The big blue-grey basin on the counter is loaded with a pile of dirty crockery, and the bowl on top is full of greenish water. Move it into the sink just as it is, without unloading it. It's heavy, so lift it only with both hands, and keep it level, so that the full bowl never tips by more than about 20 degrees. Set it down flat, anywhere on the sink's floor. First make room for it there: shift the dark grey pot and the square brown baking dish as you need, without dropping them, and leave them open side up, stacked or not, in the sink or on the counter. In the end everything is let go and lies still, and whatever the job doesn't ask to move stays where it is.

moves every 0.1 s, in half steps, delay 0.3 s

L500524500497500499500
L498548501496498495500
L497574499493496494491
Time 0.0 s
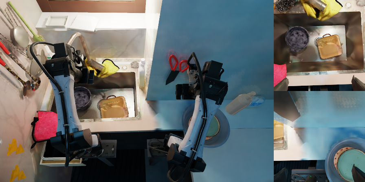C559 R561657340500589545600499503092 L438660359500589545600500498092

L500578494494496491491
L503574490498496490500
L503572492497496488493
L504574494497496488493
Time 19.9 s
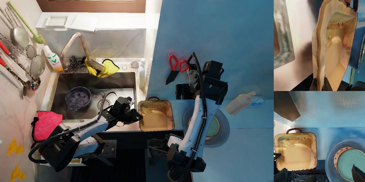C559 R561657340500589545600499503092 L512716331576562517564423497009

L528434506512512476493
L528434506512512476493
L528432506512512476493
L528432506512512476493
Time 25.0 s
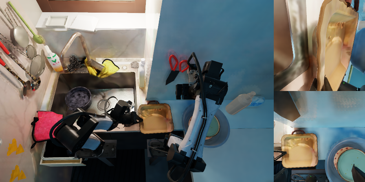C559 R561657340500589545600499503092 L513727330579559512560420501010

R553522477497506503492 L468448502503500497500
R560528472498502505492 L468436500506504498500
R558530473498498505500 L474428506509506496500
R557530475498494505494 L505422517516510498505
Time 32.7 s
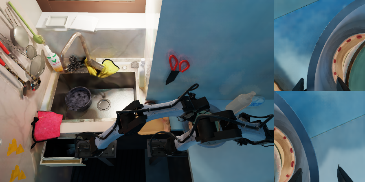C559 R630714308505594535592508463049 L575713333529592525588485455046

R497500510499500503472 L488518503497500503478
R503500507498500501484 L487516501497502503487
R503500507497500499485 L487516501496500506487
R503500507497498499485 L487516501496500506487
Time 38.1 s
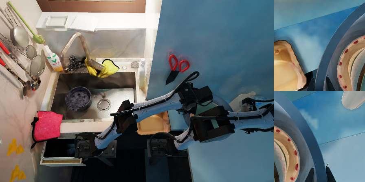C559 R624691317497593537596513475015 L567691335524593528594485468015

R485410543521486466490 L462406517517486483490
R488418541520486468490 L467410515517488483490
R488422539520486470490 L467414515517488483490
R484422541520486470490 L465414514517488483490
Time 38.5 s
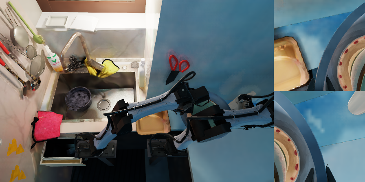C559 R621688320496593537597511481015 L562689335524592530595484474015

R483422539520486470490 L463414515517488483490
R483422539520486470490 L464414517517488483490
R482422542520486470490 L465416516517488483490
R487424538520488470490 L470416516517490483490
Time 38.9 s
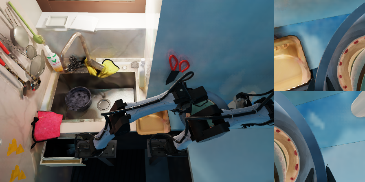C559 R619688322496593537598511483015 L560688335522592531596484477015

R492424533520490470490 L476416516517492483490
R497424529520492470490 L481416516517494483490
R497424529520492470490 L483416516517494483490
R497424529520492470490 L483416516517494483490
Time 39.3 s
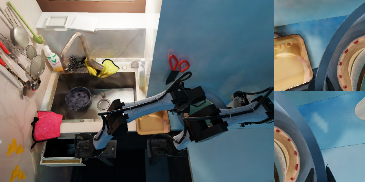C559 R617688323494593537598511486015 L557688335521593531597484480015

R498424529520492470490 L483416516517494483490
R497424529520492470490 L483416516517494483490
R497424529520492470490 L483416516517494483490
R498424529520492470490 L483418516517494483490
R500428526519492471490 L486422512515494483490
R504434522516492470490 L488430509512496482490
R507438519512494471490 L491436506508496482490
R509440516512494471490 L493438505508496482490
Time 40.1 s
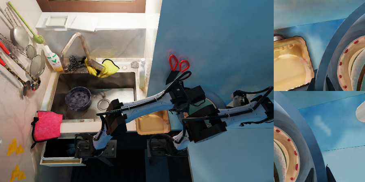C559 R615686325494592540598512487015 L556686336521592534597485479015

R509440518512494471490 L493438505508496482490
R509440518512494471490 L493438505509496484490
R509440516512494471490 L493438505509496484490
R509440516512494471490 L493438505509496484490
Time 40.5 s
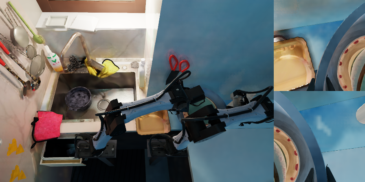C559 R615686325494591541598512487015 L556685336521591535597485479015

R509440516512494471490 L494438507509496484490
R509440518512494471490 L495438504509496484490
R509440516512494471490 L494438507509496484490
R509442516510494472490 L495440504509496484490
R510444515510494472490 L495442504507496484490
R510444515510494472490 L495442504507496484490
R510444515510494472490 L495442504506496483490
R510444515510494472490 L495442504507496484490
R510446513510494472490 L495442504507496484490
R510450513509494475490 L497444503507498484490
R511460511508496482490 L497450503507498484490
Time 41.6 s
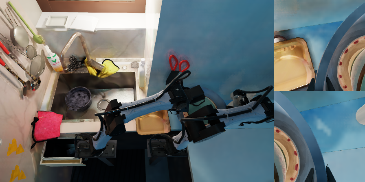C559 R615685325495591542599511487015 L556685336522591536597485480015

R511468511507496484490 L498454505506498487490
R510468509507496484490 L497456503506498487490
R510468509507496484490 L497454503506498487490
R510470509507496484490 L497456503506498487490
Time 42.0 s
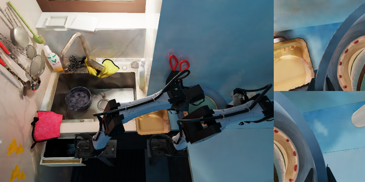C559 R615682326499590543599506488016 L555683336523590536597483480015

R495486509497494488490 L481466501501498491490
R481502507490490491490 L465478499497498497490
R466510511486488493490 L449484501496496500490
R460516507484488493490 L442486501496498500490
R457516504484490493490 L439486503498500501490
R459512499484492491490 L438486506501504502490
